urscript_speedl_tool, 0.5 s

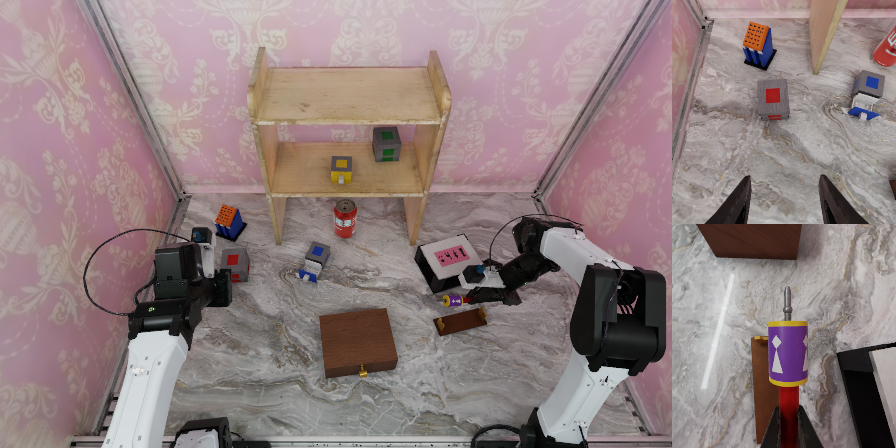R 314 794 431, -60 80 -7, -15 -3 99, 12. L -253 680 417, 0 70 71, 100 0 -1, 50. Camera 883, 0 77 64, 100 1 0

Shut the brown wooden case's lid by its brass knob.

speedl(in_tool([-0.027, -0.017, 0.028, 0.07, -0.21, -0.04]), a=5) # right
rq_move(255) # right
speedl(in_tool([0.000, 0.000, 0.000, 0.00, 0.00, 0.00]), a=5) # left
rq_move(122) # left
